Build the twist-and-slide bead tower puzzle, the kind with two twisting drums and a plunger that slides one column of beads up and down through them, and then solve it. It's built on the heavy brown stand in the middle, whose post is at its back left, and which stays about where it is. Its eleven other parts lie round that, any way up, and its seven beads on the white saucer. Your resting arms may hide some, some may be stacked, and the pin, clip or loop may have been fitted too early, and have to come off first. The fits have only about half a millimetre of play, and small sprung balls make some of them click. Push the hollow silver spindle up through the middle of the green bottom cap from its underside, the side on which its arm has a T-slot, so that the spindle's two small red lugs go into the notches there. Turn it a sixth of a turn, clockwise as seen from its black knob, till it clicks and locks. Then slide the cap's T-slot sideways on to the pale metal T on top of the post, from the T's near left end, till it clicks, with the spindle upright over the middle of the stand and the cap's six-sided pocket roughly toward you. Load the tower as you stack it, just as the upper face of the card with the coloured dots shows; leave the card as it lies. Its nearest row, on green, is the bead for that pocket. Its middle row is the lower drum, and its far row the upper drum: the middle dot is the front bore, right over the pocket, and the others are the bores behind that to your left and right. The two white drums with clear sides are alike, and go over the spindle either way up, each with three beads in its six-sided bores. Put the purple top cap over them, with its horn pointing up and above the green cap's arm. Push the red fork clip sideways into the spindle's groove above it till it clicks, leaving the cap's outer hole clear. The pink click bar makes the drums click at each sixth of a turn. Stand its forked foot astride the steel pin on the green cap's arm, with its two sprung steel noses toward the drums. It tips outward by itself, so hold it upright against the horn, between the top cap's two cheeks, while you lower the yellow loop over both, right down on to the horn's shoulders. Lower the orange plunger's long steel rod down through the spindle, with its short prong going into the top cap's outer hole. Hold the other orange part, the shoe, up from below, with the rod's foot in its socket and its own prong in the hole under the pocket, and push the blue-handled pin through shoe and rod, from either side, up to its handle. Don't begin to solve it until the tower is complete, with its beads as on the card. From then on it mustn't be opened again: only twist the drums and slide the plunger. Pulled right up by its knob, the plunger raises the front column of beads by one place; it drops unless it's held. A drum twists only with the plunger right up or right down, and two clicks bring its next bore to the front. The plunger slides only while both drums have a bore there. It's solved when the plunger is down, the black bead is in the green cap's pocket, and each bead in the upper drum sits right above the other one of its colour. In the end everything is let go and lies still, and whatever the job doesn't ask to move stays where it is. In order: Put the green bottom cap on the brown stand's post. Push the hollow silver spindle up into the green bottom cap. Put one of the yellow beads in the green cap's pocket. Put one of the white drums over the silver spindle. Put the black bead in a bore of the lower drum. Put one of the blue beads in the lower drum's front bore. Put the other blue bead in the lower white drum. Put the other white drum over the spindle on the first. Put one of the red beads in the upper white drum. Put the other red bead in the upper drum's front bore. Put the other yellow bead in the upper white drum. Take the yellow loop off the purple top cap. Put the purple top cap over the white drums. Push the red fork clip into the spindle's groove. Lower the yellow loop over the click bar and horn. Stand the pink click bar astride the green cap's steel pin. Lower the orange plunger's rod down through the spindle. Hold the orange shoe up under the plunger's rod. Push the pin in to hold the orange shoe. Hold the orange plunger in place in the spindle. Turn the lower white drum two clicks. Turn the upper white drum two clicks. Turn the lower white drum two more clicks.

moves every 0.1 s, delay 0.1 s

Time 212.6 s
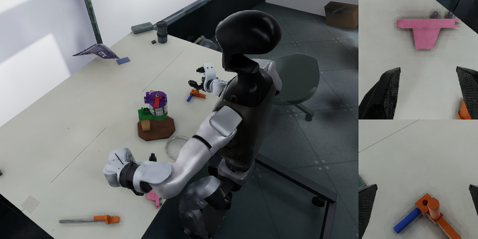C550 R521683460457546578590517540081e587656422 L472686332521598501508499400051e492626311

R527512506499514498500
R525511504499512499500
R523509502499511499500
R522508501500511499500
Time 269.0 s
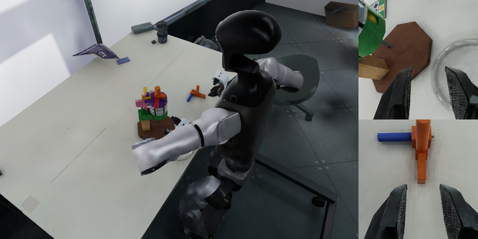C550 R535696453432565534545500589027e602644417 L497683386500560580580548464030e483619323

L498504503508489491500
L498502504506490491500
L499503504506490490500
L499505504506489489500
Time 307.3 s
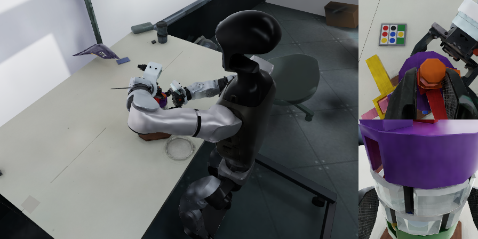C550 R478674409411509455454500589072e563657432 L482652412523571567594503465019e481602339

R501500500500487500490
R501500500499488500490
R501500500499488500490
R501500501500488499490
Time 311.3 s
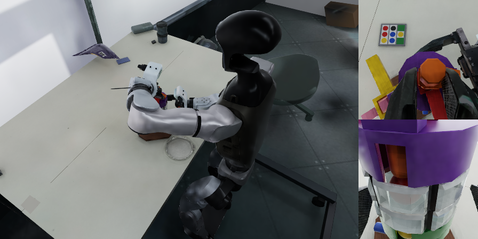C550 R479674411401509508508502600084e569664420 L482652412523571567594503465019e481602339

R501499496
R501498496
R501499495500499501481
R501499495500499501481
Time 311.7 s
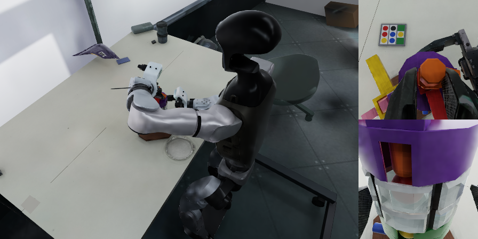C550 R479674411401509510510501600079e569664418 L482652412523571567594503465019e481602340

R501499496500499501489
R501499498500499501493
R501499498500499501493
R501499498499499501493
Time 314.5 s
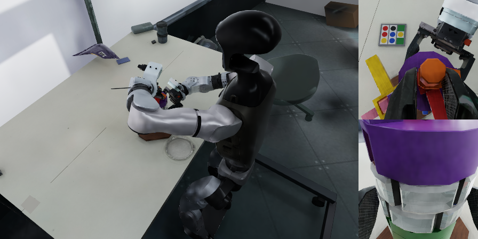C550 R479674409424510436435498576072e557655433 L482652412523571567594503465019e481602340

R501499500499487500490
R501499500499487499490
R501499500499487499490
R501499499499487499490
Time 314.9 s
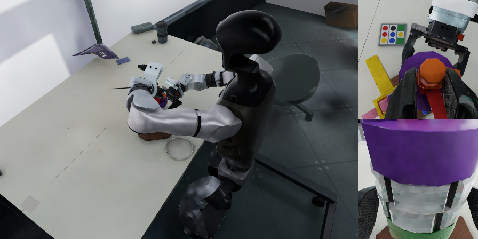C550 R479674409435510425425499566072e551654433 L482652412523571567594503465019e481602340

R501499500499491500490
R501499501499496500490
hold
hold
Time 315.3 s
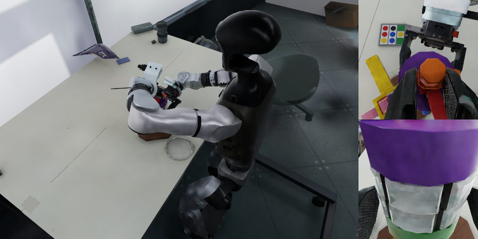C550 R479674409441510420419499559072e546653432 L482652412523571567594503465019e481602340

hold
hold
hold
hold
hold
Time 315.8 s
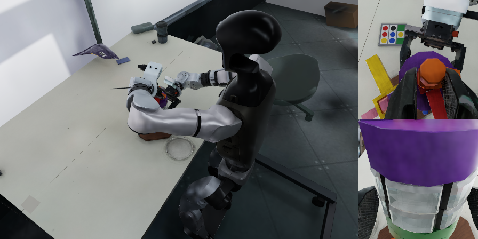C550 R479674409441510420419499559072e546653432 L482652412523571567594503465019e481602340

hold
hold
R500499499500499501514
R500499499500499501513
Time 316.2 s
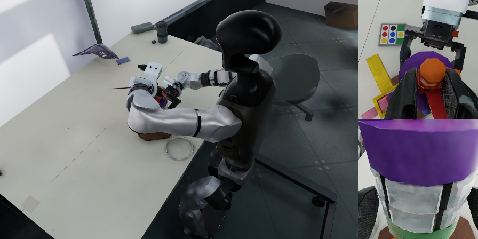C550 R479674409441510420419500559072e546653432 L482652412523571567594503465019e481602340

R499499500500500500509
R497499503
R497499503
R498499503
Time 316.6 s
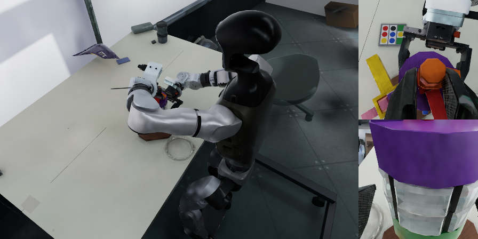C550 R480674408444509418417500556084e545653432 L482652412523571567594503465019e481602340

R499497502 L500497500
R500495502 L500494500
R500494500 L500493500
R501494500 L501490501
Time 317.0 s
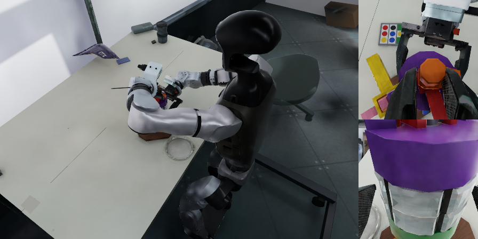C550 R479673409443510418418499557084e546652433 L482652412523571566594503465019e481602340

R501494500 L501487502
R501494500 L501486502
R501494499 L502484503
R501493499 L502483503
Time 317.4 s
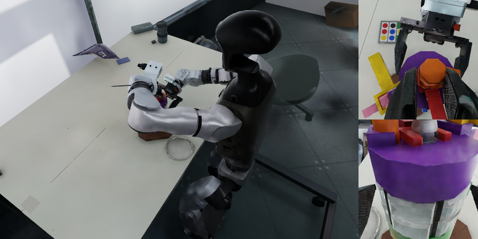C550 R479671409443510418418499557084e547652434 L482651412522573565594502465019e481601340

R501493499 L502484503
R501496499 L502486503503500500490
L502489503503500500490
L502490503503501500490
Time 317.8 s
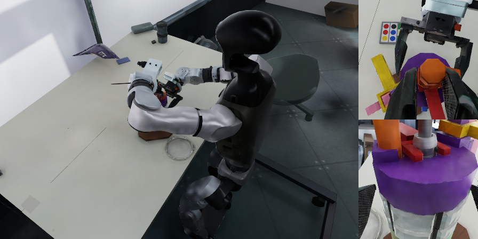C550 R479668408443510418418499557084e548651435 L482648412522573565594502466019e482600339

L502491503503501500490
L502491503503501500490
L502492503503501500490
L502494503
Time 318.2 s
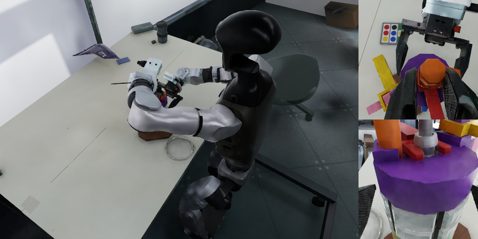C550 R480669408443510418418500557084e548651435 L482648411522572566594503466019e482599339

L501495503
L501496503
L501496503
L501496503
L501497502
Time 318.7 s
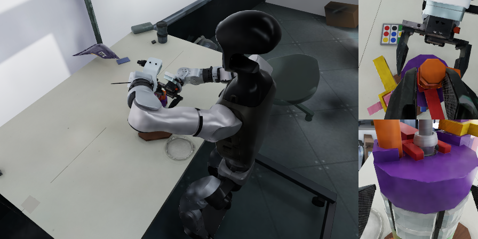C550 R480669408443510418418500557084e548651435 L482647412522572566594503466019e482599339

L501498502
L501498502
hold
hold
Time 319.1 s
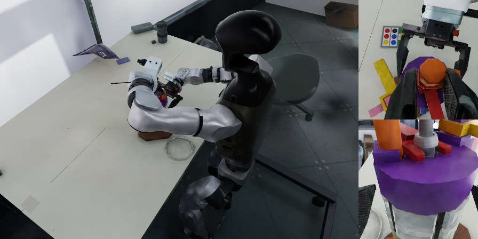C550 R480669408443510418418500557084e548651435 L483646412522571567594503466019e482599339

hold
hold
R500500500500500500481 L499500500
R500500500500500500481 L499500499
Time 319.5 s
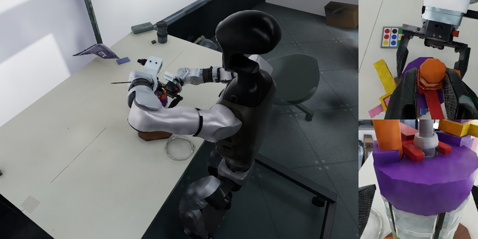C550 R480669408443510418418500557084e548651435 L483646412522571567594503466019e482599339

R500500500500504500489
R500500500500508500493
R500500499500510500493
R500500500500511500493
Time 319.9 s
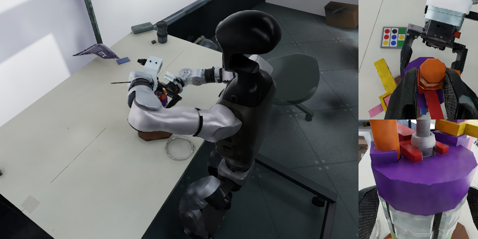C550 R479669409437509423422500563072e551652435 L483646412522571567594503466019e482599339

R500500500500511500490
R500500500501511500490
R500500500501511500504
R500500500501511500500
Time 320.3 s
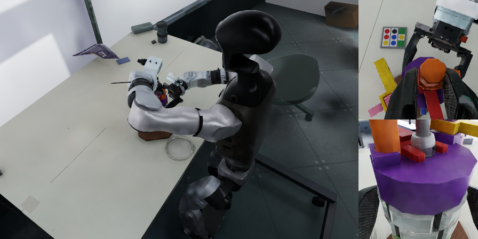C550 R479668409428509431431501572072e557653436 L483646412522571567594503465019e482599339

R500500500501511500490
R500500500501511500490
R500500500501511500504
R500500501501511500500
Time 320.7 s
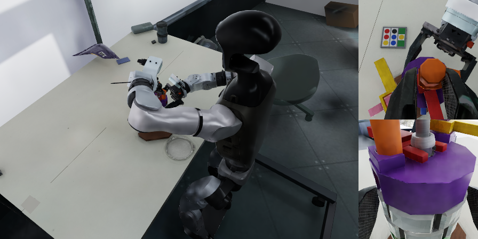C550 R479668409418509443443501582072e562654435 L483646412522571567594503465019e482599339

R500500501501511501490
R500500500501511501490
R500500500501511501504
R500500500501512500500
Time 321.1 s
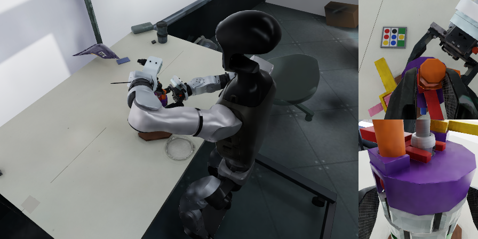C550 R479668409412509453453501588072e565655434 L483646412522571567594503465019e482599339

R500500500501512500490
R500500500500512500490
R500500500501511501504
R500500500501512501500
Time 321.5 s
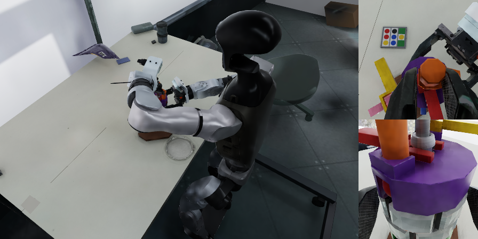C550 R479668409406509466466502594072e567657432 L483646412522571567594503465019e482599339

R500500500501512500490
R500500500501512500490
R500500500501512500504
R500500500501512500500
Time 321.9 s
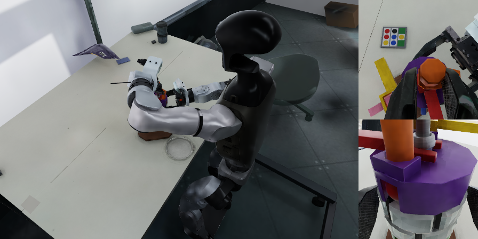C550 R479668410403509480480502598072e569659429 L483646412522571567594503465019e482599339

R501500500501512500490
R501500500501512501490e502509484
R501500500501512501504e501509483
R500500501501512500500
